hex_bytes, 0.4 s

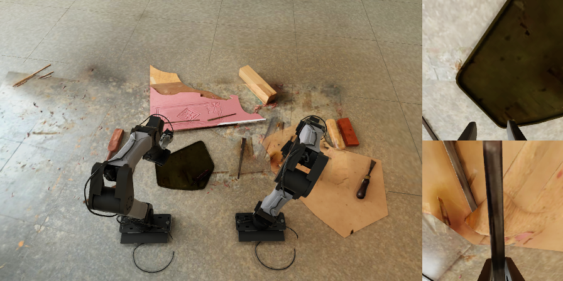R 361 898 432, 0 100 -3, 74 -2 -67, 14. L -198 896 429, 5 100 7, 91 -1 -41, 31. Camera 980, 2 86 51, 100 -2 0

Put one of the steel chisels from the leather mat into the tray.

4AF2F28087FB7FE7C1FFF5023C49AD887926587A98
